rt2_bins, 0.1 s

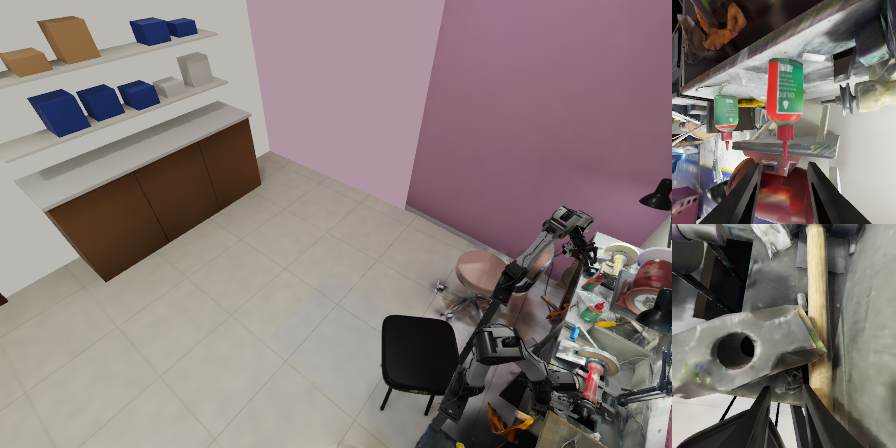R 275 -195 38, 44 0 -90, 13 -99 7, 33. L 280 595 138, 73 -42 -54, 54 84 8, 46. Camera -104 -964 1348, -44 58 -68, 80 60 0

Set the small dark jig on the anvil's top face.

0 128 128 128 128 128 128 166 128 128 128 128 128 128 126
